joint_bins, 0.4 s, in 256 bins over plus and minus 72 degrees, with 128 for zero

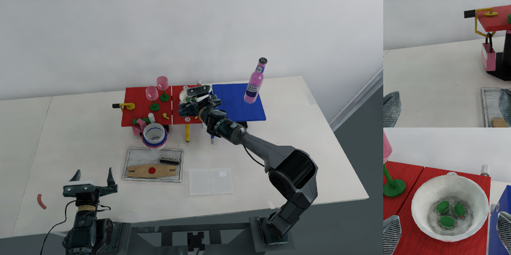R joints 38 101 -73 -60 20 72, 438 -32 237, 83 26 -50, 30 -95 -1, 99. L joints 10 0 2 6 19 3, 181 326 174, 97 10 -23, 7 -99 -11, 100. Camera -123 11 916, 54 -3 -84, -4 -100 1

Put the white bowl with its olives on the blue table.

127 131 126 128 127 128 255 128 128 128 128 128 128 255
